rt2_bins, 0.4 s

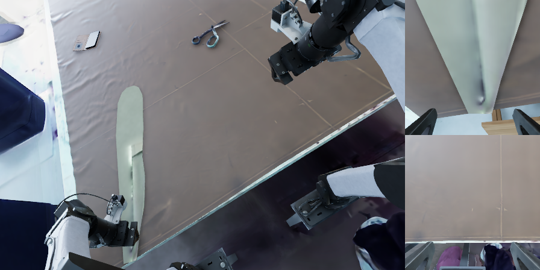R 274 -274 312, 46 -1 -89, 1 -100 1, 92. L 214 394 58, -5 15 -99, -42 -90 -12, 92. Camera 0 11 705, 52 -2 -85, -45 -86 -25

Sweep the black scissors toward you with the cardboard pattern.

0 128 128 128 128 128 128 0 128 128 128 128 128 128 0
